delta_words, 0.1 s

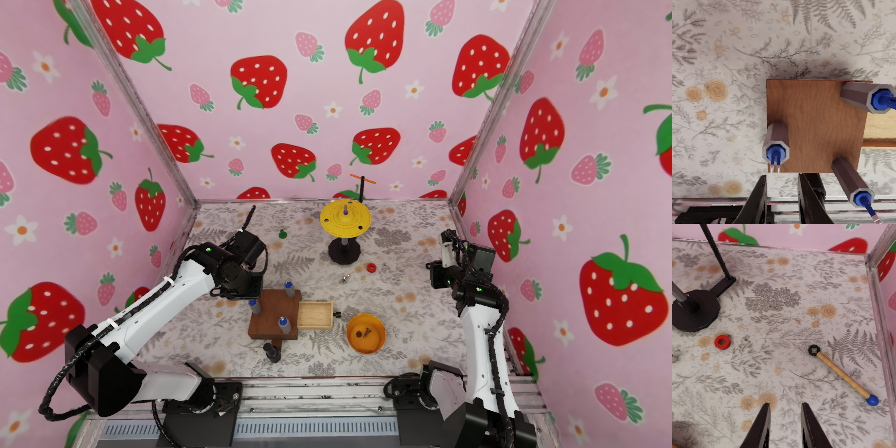R 286 691 419, -8 66 75, 99 0 11, 23. L -247 727 352, 0 98 19, 100 0 0, 23. Camera 898, -1 77 64, 100 1 0

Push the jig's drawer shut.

R right 0 tipaway 0 open 1 L right 16 up 16 near 9 tipnear 3 cw 5 tipleft 1 open 1
